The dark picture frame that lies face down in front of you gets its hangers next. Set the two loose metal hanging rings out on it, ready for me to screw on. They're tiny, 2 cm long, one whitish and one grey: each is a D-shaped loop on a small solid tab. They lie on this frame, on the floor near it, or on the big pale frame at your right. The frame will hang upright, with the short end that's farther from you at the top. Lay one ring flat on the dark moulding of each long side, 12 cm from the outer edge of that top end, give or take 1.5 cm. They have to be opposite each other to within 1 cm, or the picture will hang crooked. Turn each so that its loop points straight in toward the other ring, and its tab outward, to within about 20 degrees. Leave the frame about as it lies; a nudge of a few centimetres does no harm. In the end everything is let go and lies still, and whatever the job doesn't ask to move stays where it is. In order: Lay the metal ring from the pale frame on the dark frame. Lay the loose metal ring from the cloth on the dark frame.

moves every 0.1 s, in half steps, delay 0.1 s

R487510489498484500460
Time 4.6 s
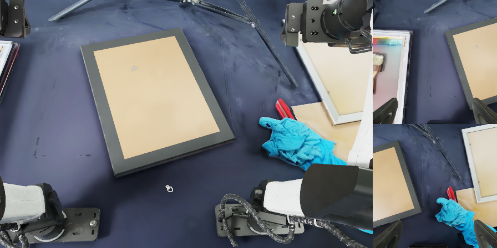C561 R563602354498587549600500504094 L425603350498587549600500505094

R472520478496466500460
R455532463496452500461
R439530450498444500481
R432528443500440498490
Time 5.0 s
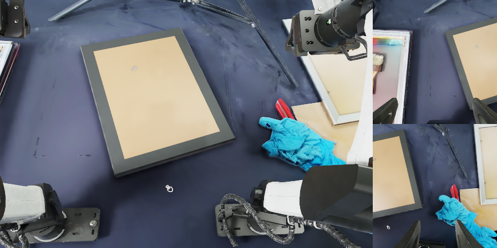C561 R560607352492589544599501516042 L425603350498587549600500505094

R426526443502436498500
R428532443500436498500
R430534441498436498500
R430536441498438498500
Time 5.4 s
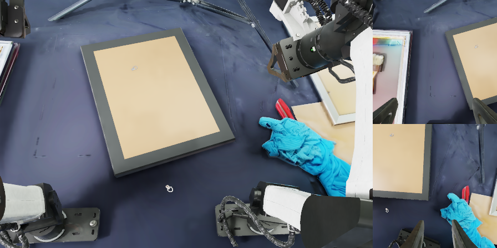C561 R550613344480590539590500544037 L425603350498587549600500505094

R430536441498438498500
R432538439498438498500
R434536441498440498500
R438538441498440498500
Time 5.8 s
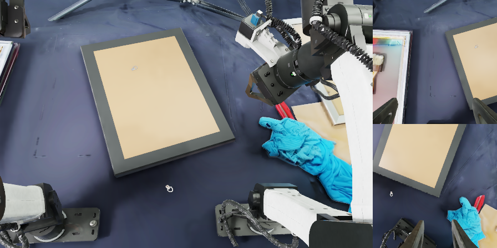C561 R540620335472592529572501569037 L425603350498587549600500505094

R438538443500442498500
R440540448500442500500
R441540450502442500500
R443544454502444500500
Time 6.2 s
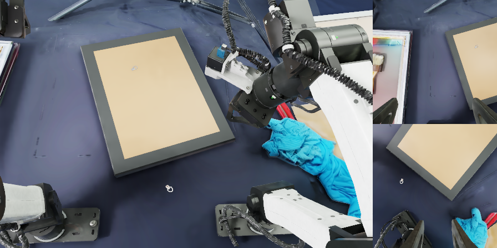C561 R530628327467593516548502588037 L425603350498587549600500505094

R443544454502444498500
R445546456504444500500
R447546458504446500500
R451552460504446498500
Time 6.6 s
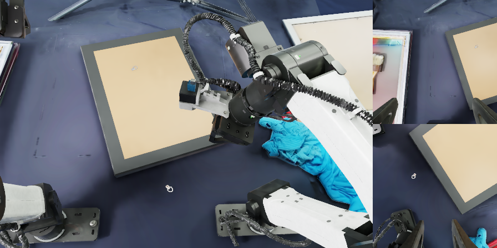C561 R521638318466594503516503599037 L425603350498587549600500505094

R451552460506446498500
R454558465504446498500
R458562469504446496500
R460566473504446496500
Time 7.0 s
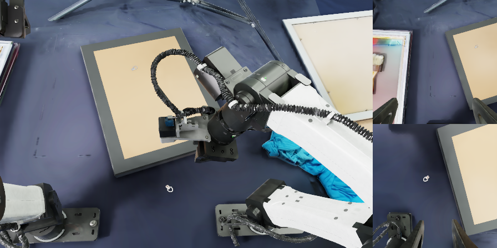C561 R514646311468595494491503600037 L425603350498587549600500505094

R460568473506444496500
R464572475506444496500
R466574477508442497500
R471570484508446499500
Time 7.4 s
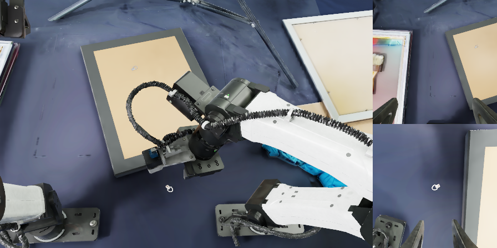C561 R508658306474595485464504593037 L425603350498587549600500505094

R475562488508452501500
R480552493508458501500
R486532495508470501500
R492528495506474500500
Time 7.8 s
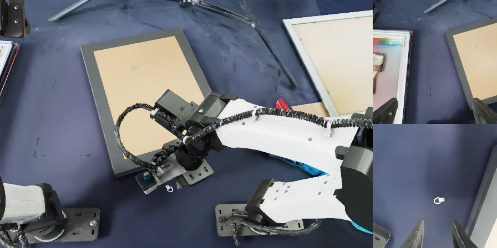C561 R504668304478596482444503583037 L425603350498587549600500505094

R496526496504478498500
R503530492502478494500
R503528490502480494500
R505524490502480496500
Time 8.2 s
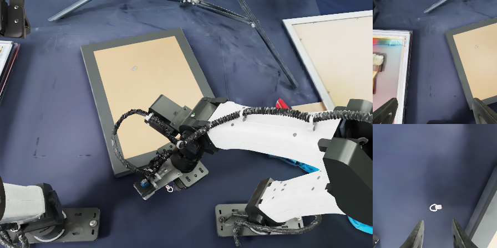C561 R502671304478596482436500577037 L425603350498587549600500505094

R505524492502482496500
R507524490500482494500
R507524490500484494500
R509518491500488494500
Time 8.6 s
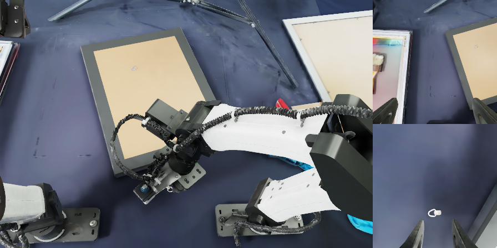C561 R501674303479596482431499572037 L425603350498587549600500505094

R511512493500492494500
R511506493500494494500
R511506493498494494500
R513506491499494492500
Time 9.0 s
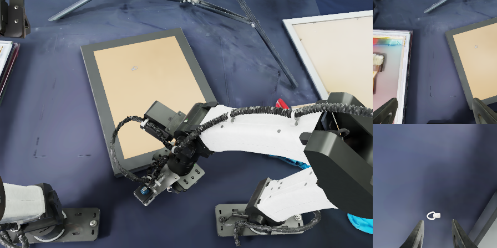C561 R501675303479596482429498571037 L425603350498587549600500505094

R513506491499494492500
R511504493498496494500
R510502495
R510502495
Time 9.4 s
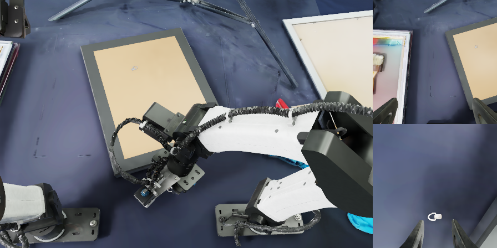C561 R501676303480596482428498569037 L425603350498587549600500505094

R510502495
R510502495
R508502495
R506502494
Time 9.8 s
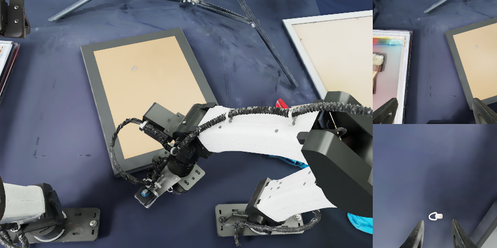C561 R502676303481596481428499569037 L425603350498587549600500505094

R504500496
hold
hold
hold
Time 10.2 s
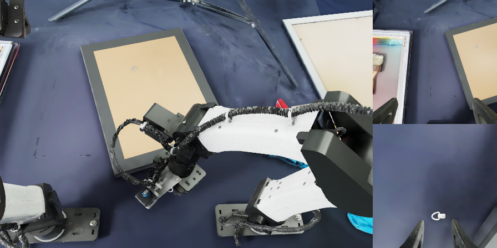C561 R503676302482597481428500569037 L425603350498587549600500505094

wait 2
R498504500500496500500
R496506498500492500500
R496508498500492500500
R494508500502494502500
R494508504
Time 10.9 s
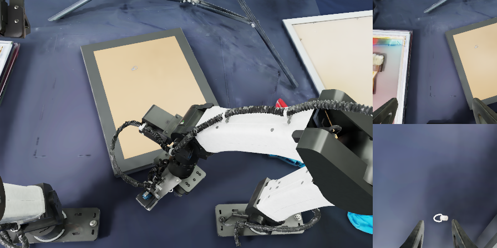C561 R503677302484597480426502568037 L425603350498587549600500505094

R492510503
R490510505
R485510509504498506500
R483510511505498508500
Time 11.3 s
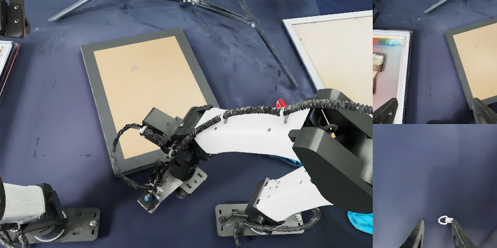C561 R504678301486597478426504567037 L425603350498587549600500505094

R481512511505498508500
R483510511505498508500
R483510511505498508500
R485510509504498506500
R485510509504498506500
R485510511504498506500
R483510511504498506500
R483510511504498506500
R483510511505498508500
R483500511505498508500
R483490511504498506500
R483484511503498508500
R483480511505498508500
R483480511505498508500
R483480511505498508500
R483480511505498508500
R483480511505498508500
R483482511504500506500
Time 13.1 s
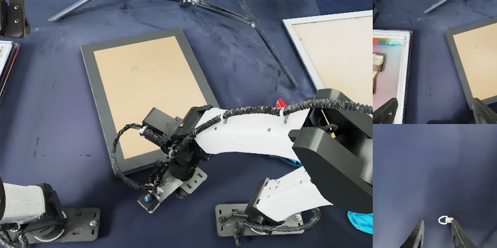C561 R504678301486597479426504567037 L425603350498587549600500505094

R487488509504500504500
R494496506
hold
hold
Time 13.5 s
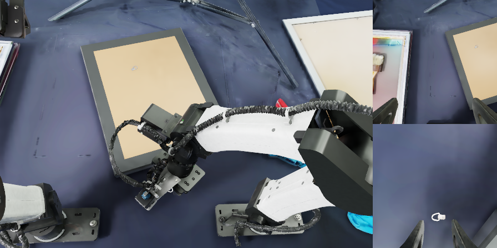C561 R502676302484597480425501567037 L425603350498587549600500505094

hold
R498502498
R496502498
R496504496
R496506498
R496508500
R496512502
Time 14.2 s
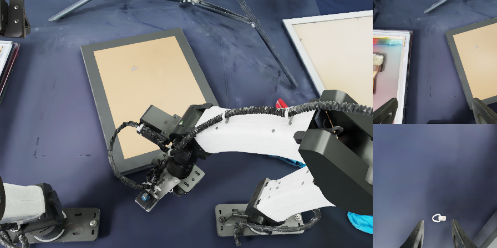C561 R502676302484597480425501566037 L425603350498587549600500505094

R498514502
R498518502
R496520502
R498524502
R498524500
R500524500
R502522498
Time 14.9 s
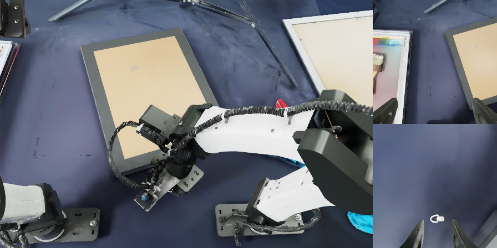C561 R501676302483597481425500566037 L425603350498587549600500505094

R502522498
R502522498
R502522498
R502518498
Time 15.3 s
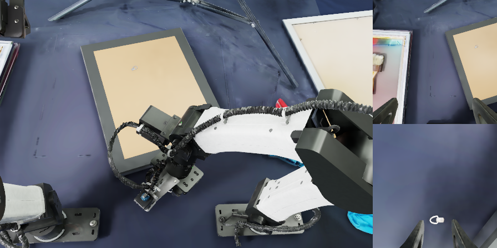C561 R501677302483597481425500566037 L425603350498587549600500505094

R500508500
R498502502
R498502500
hold
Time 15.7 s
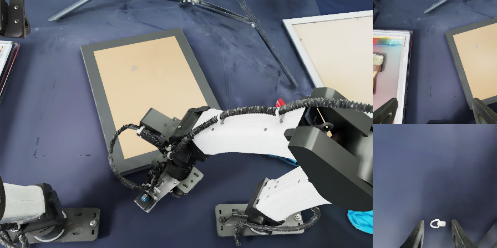C561 R501679302483597481425500566037 L425603350498587549600500505094

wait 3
R502502498
R502506500
R502508498
R502508500
R502508498
R504508498
R504508498
R504510498
R504508498
R504508498
R506510498
R504508498
R508508503
R512508507
R512508507498500500495
R510508503498498500495
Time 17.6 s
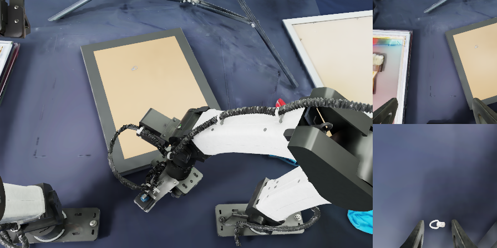C561 R501679302483597481426500567036 L425603350498587549600500505094

R508508505500498500492
R508508505500496498492
R508508505500496498492
R508508505502496498492
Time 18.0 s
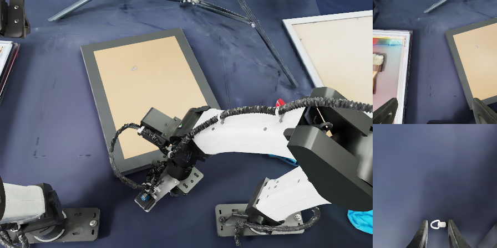C561 R501679302483596480426501567026 L425603350498587549600500505094

R506508506502498498492
R508508507502498498492
R506508504502498498492
R508508505502498498495
